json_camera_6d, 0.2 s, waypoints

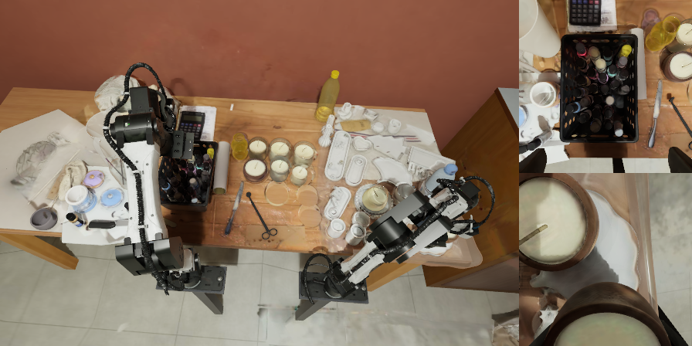R 532 196 936, 21 57 79, -23 82 -53, 73. L -237 -68 808, 2 7 100, 100 6 -2, 94. Camera 968, 1 -52 -85
{"right": {"position": [0.532, 0.196, 0.936], "rotation": [0.949, 0.068, -0.307, -0.230, 0.817, -0.528], "gripper": 0.073}, "left": {"position": [-0.237, -0.068, 0.808], "rotation": [0.059, -0.996, 0.066, 0.998, 0.058, -0.021], "gripper": 0.094}}

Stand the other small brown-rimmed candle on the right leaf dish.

{"right": {"position": [0.537, 0.199, 0.944], "rotation": [0.946, 0.069, -0.316, -0.236, 0.816, -0.527], "gripper": 0.068}, "left": {"position": [-0.237, -0.068, 0.808], "rotation": [0.059, -0.996, 0.066, 0.998, 0.058, -0.021], "gripper": 0.094}}
